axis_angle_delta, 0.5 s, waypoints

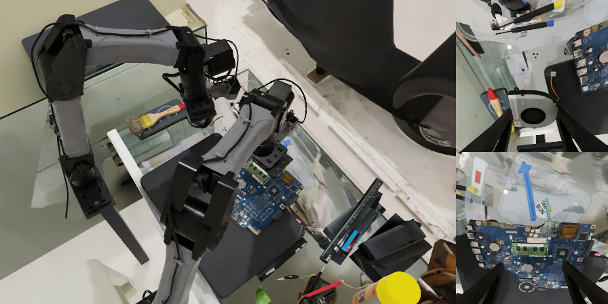R 394 -18 93, 11 3 -99, 23 -97 0, 87. L 338 188 98, 6 -1 -100, -22 -97 0, 63. Camera 78 -343 872, 29 43 -85, 84 -55 0

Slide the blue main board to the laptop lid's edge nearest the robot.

right position: -0.5 0.4 -0.3; rotation: 0.10 0.98 -0.17 2.3; gripper: 8.6
left position: 0.0 0.0 0.0; gripper: 5.3
